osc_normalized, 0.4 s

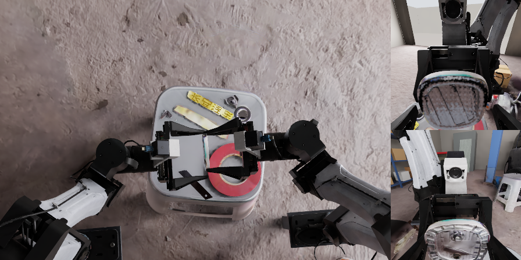R 181 -21 207, 0 100 -2, 100 0 -3, 74. L 178 1 187, 0 -100 -1, -100 0 1, 93. Camera 60 21 1065, 19 -2 -98, -8 -100 0

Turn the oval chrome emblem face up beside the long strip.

[-0.001, 0.005, 0.001, 0.000, 0.000, 0.000, 0.30, 0.001, 0.001, 0.000, 0.000, 0.000, 0.000, -0.99]
